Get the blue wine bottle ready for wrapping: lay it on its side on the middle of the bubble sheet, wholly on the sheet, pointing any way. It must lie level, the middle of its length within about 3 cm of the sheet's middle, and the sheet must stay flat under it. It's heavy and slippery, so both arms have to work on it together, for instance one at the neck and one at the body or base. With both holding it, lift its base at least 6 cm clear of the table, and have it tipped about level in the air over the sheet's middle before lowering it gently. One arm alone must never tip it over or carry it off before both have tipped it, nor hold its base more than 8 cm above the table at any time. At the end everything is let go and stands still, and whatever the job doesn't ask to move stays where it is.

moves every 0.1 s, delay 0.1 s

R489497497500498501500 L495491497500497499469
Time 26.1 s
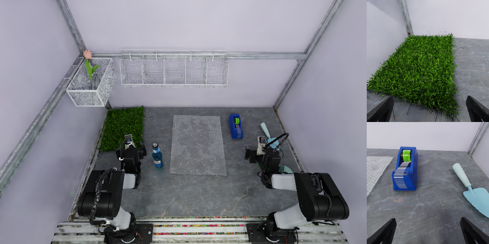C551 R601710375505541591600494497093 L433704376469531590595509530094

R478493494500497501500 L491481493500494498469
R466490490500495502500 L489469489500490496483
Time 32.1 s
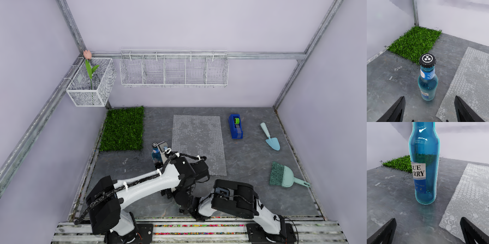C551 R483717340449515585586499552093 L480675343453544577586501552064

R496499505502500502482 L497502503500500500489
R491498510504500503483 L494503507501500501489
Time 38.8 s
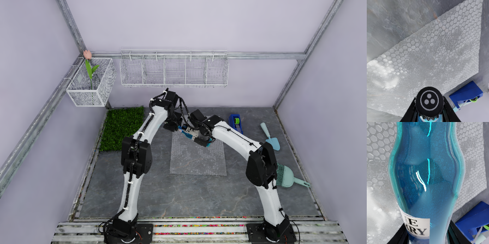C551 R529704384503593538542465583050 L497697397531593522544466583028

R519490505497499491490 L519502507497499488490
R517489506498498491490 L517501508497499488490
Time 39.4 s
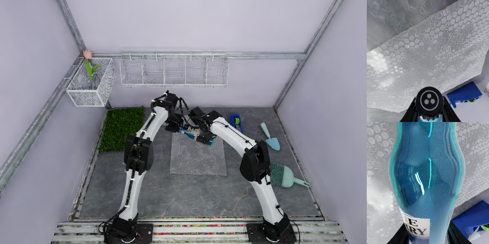C551 R533706386511595529536469588050 L501703398539591515538470587028

R514488505499499493490 L517498506498500490490
R513488503500500494490 L515497505499500491490
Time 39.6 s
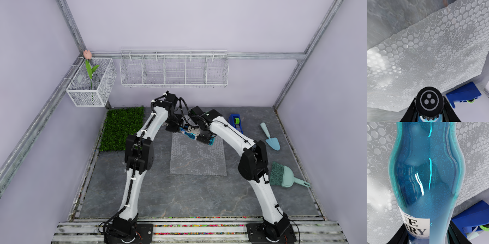C551 R534707387513595528535470589050 L501704398541590514536470588028

R512488502501500495490 L515495505500501492490
R510487501502500496490 L513493503501501493490
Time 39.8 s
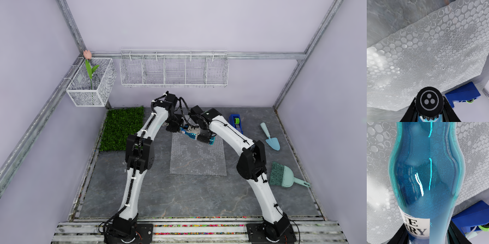C551 R535707387514595527534470589050 L502705399542590513536471589028

R509487501502500496490 L513493503501501493490
R510487501502500496490 L513493503501501493490
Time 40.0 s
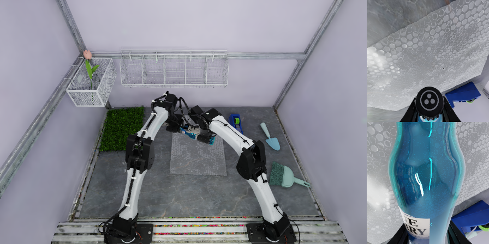C551 R535707387514595527534470589050 L502705399542590513536471589028

R509487501502500496490 L513493503501501493490
R508489501502500497490 L511493503501501494490
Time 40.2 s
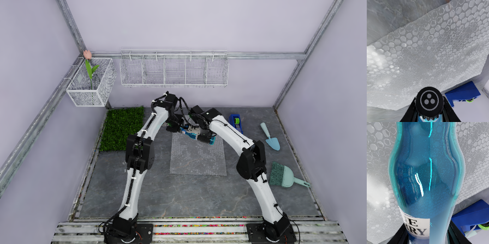C551 R535706387515595526534470589050 L502705399543589513535471589028

R506491501 L509494503501500495490
R503494501 L506495503501500496490
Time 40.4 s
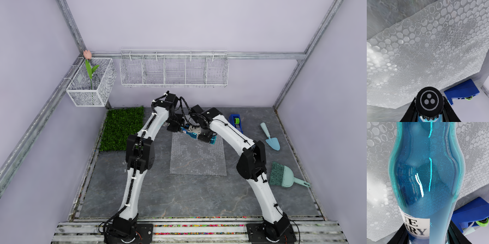C551 R537705387517595527534469589050 L503705399544589513535469588028

R502494500 L504496502501500497490
R500495500 L503496501
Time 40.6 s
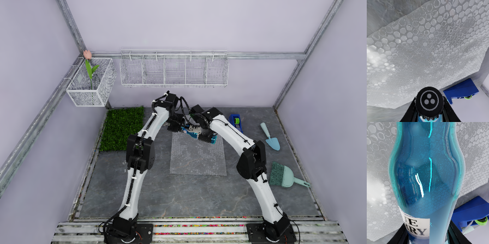C551 R537705387517595527534468589050 L504705399545588513535469588028

R500495499 L503496500
R500495499 L502496500
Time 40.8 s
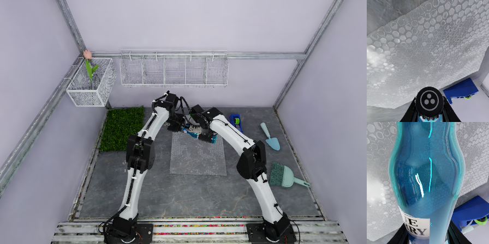C551 R537705388518595527534468589050 L504705399546588513535469588028

R499496499 L502496500
R499496498 L502497499
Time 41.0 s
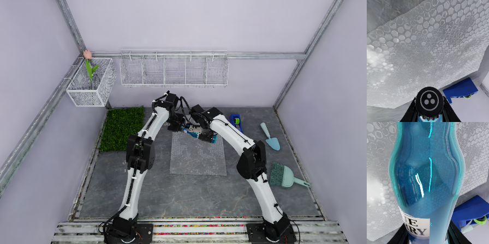C551 R538705388518594528533468589050 L504704400546588513535468588028

R498497498 L501497499
R498497499 L501497499
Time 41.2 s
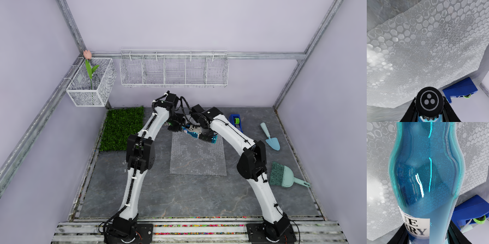C551 R538705388518594528533468589050 L505704400546588513535468588028

R498498499 L500498499
R498499500 L500498499
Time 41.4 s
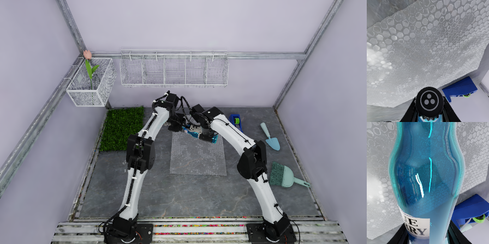C551 R538704388519594528533467589050 L505704399547587513535468588028

R498499500 L499498499
R498499500 L499498499
R498499500 L499498499
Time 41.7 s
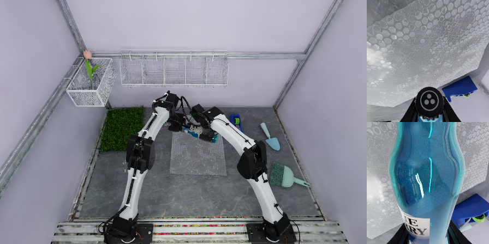C551 R539704388519594528533467589050 L506704399547587513535468588028

R498499501 L499498499
R498499500 L499498499
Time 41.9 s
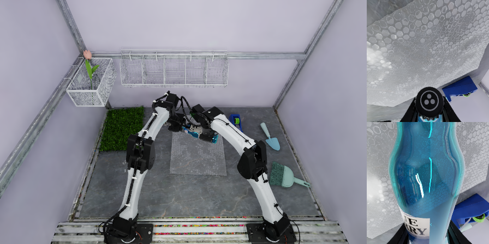C551 R539704387519594527533468589050 L506704399548587513534468588028

L498498500
R498499501 L498498500
R498499501 L498498500
R498502501 L499501500
R498505501 L499504500
R498507501 L498506500
R498509502 L499507502
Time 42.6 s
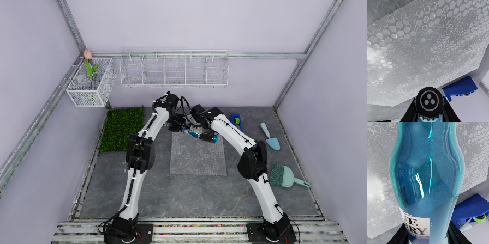C551 R539704387519594527533468589050 L506705399548587513534468588028

R499510503 L499508503
R499509504 L499507504
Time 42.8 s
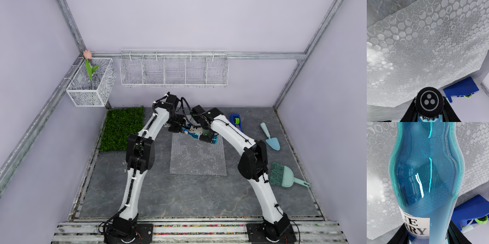C551 R539706387518595527533468589050 L506706399548587512534469589028

R499510505 L500508504
R499511505 L500509505
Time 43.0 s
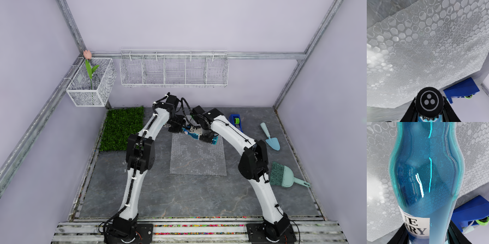C551 R539706387518595527533468589050 L506707399548587512534469588028

R500511505 L500509505
R500513506 L500511506
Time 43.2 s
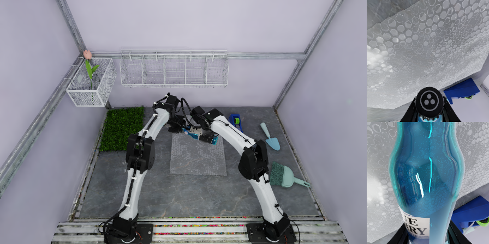C551 R539707387518595527533468589050 L506707399547587513534468588028

R500514506 L501512506
R501514505 L501513505
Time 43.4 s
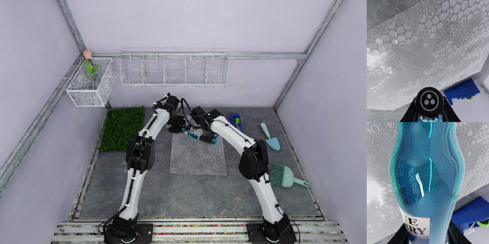C551 R539708388518594528533468589050 L505708399547587513534468588028

R501516505 L502515506
R501517505 L502516506
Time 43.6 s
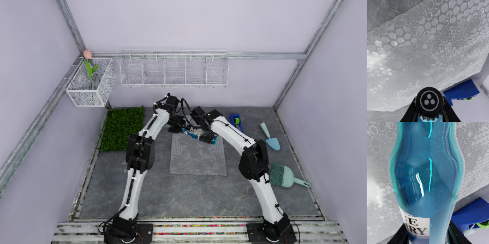C551 R538709388517594528533467589050 L505708400547587514534468588028

R501517505 L502516506
R502519504 L502519506
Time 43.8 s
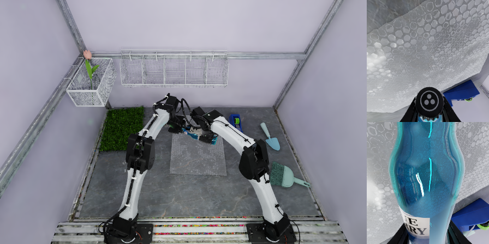C551 R538709388517594529533467589050 L505709400547587514534467588028

R502521503 L503521506
R502522503 L503522505
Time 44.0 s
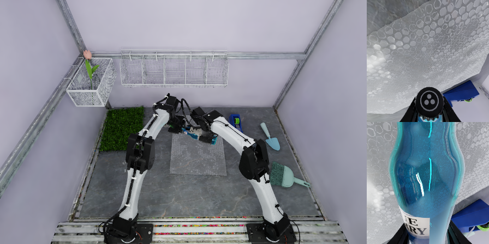C551 R538709389517594529533467588050 L505709400546587515534467588028

R502522502 L503523505
R502523502 L503523505
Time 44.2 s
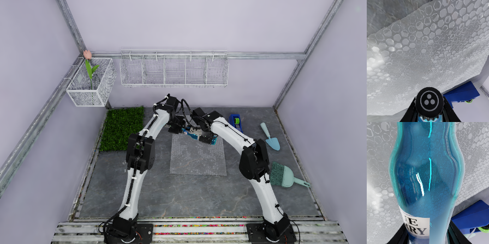C551 R538711389516594530533466588050 L505710401546587515534467588028

R502523502 L504523505
R502524502 L504524504
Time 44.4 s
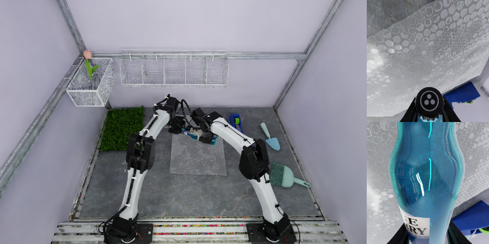C551 R538712389516594530533466588050 L505711401546587515534467588028

R502525501 L503525504
R502525501 L503525504
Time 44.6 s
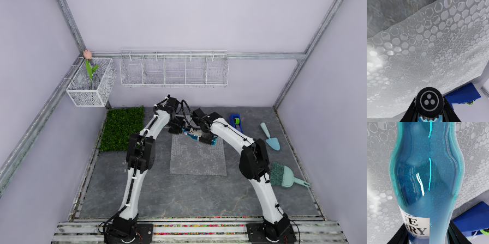C551 R538713390516594530533466588050 L505712401546587515534467588028

R502525501 L503525504
R502525501 L503525503
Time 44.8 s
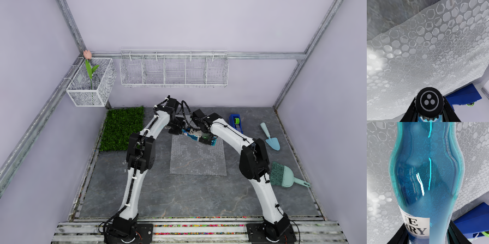C551 R538714390516594530533466588050 L505713401546587515534466588028

R502525500498501498490 L502525503
R502524500498501498490 L503524503
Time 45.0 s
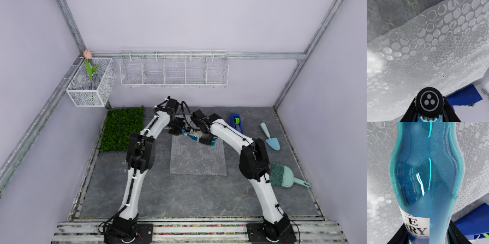C551 R538715390516594530533466588050 L505714401546587515534466588028

R503524500498501498490 L503524503
R503523501498501498490 L503523503
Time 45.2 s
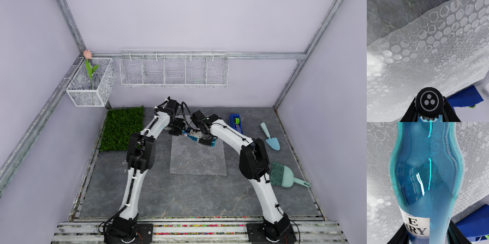C551 R538716390516594530533466588050 L505716401546587515534466588028

R503523501498501498490 L502523502
R503523500497501498490 L502523502
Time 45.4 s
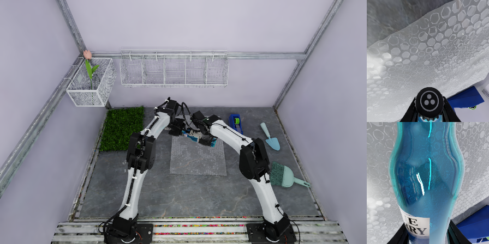C551 R538717390516594530533466588050 L505716401546587515535466588028

R503522500497501498490 L502522502
R503521500498501498490 L502520502
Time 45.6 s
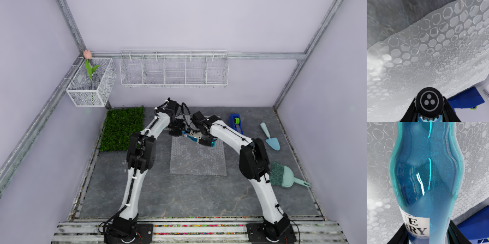C551 R538718390516594530533466588050 L505717401547587515534466588028

R502520500498501498490 L502520502
R502520500498501498490 L502519502
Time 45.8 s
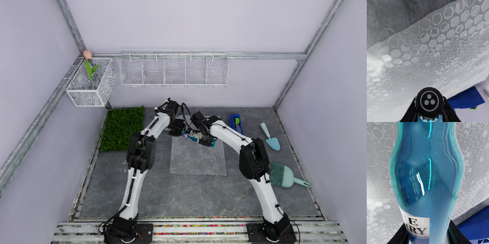C551 R539718390516594530533466588050 L505717401547587515534466588028

R503518500498501498490 L502518502
R503518501498502498490 L502518502
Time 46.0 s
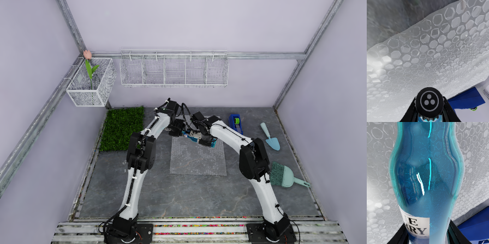C551 R539718390516594530533466588050 L505718401547587515534466588028

R503517500498501498490 L502516502
R501515500 L501514501
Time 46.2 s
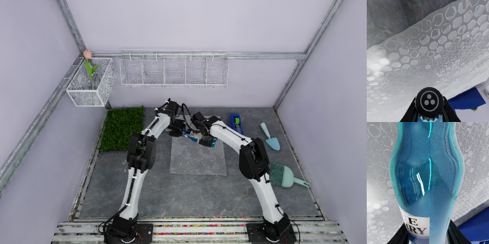C551 R539719390517594530533466588050 L506719402547587515534466588028

R500510500 L500508501
R500509500 L498506501
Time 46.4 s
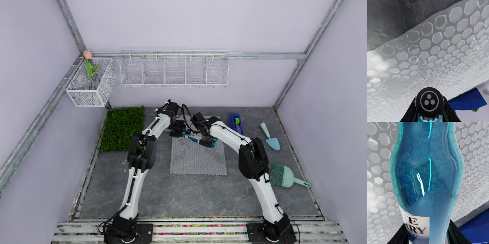C551 R539720390517594529533466588050 L506720402548586514534466588028

R500509500 L498506501
R500500500500500500490 L500500500500500500490
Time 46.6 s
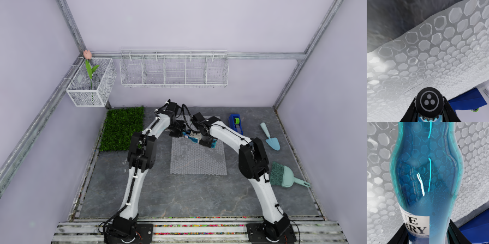C551 R539721390518594529533466588050 L506721402549586514535466587028

L500500500
hold
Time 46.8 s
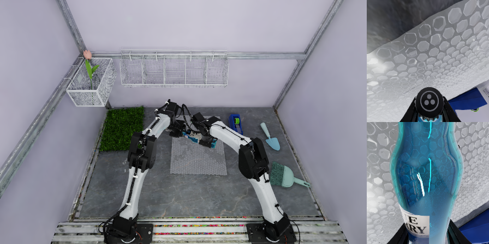C551 R539721390518594529533466588050 L506721402549586514535466587028

hold
R500497499500500500538 L500497499500500500528
R499494498500500500538 L499494498500500500528
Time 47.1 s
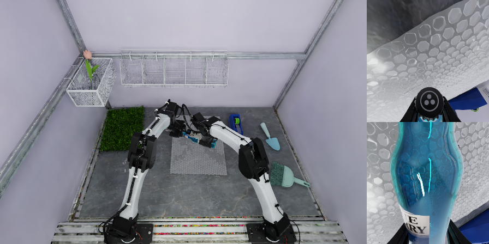C551 R539721390517594530533466588053 L506721402549586514535466587029

R499487496500500500531 L498487496500500500525
R500480492 L495481492
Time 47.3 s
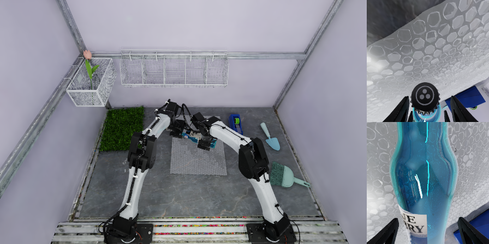C551 R539720391516594530534466588086 L507720403551585514534465587054

R499468489 L493470489499499503500
R499458486 L491459486499499503500
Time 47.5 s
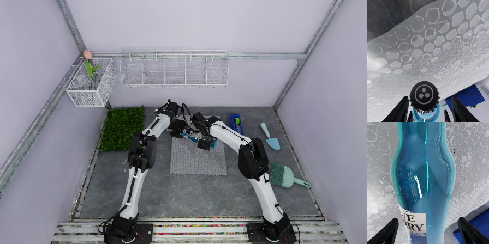C551 R538719391516594530534466588087 L508720402552584514534465587055

R499447484 L490444484500499503500
R502438482 L489432483500499503500
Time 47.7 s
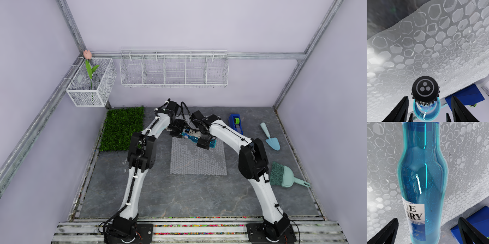C551 R537715390515594531533466588087 L507717402552585513534465587055

R504432482 L490426484500499503500
R508433480497502497500 L489427483499499504500
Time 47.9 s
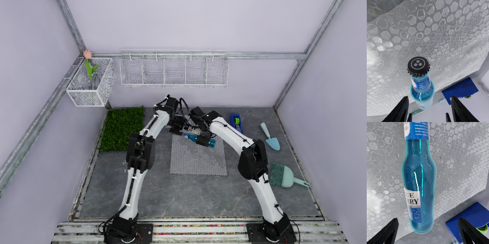C551 R535706391514593533533464587087 L507708402552584515534463587055

R511458480495502495500 L488451480496500504500
R514488478492502493500 L488477478494500505500
